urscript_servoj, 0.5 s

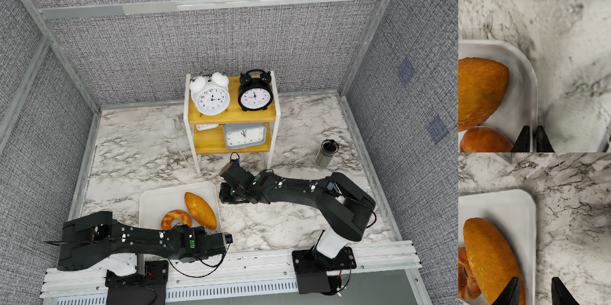R joints 52 92 51 -17 -2 52, 228 4 76, 29 44 -85, 9 -90 -43, 29. L joints -83 82 33 -35 -26 4, 99 97 25, 45 -6 -89, -89 -9 -44, 7. Camera -182 -6 997, 54 -2 -84, -6 -100 -2
servoj([0.9155, 1.5973, 0.8959, -0.3020, -0.0404, 0.9030]) # right
rq_move(175) # right
servoj([-1.4454, 1.4274, 0.5833, -0.6105, -0.4478, 0.0761]) # left
rq_move(235) # left

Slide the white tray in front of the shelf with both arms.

servoj([0.9175, 1.7026, 0.9045, -0.1685, -0.0416, 0.9068]) # right
rq_move(177) # right
servoj([-1.4448, 1.4277, 0.5848, -0.6236, -0.4438, 0.0708]) # left
rq_move(255) # left
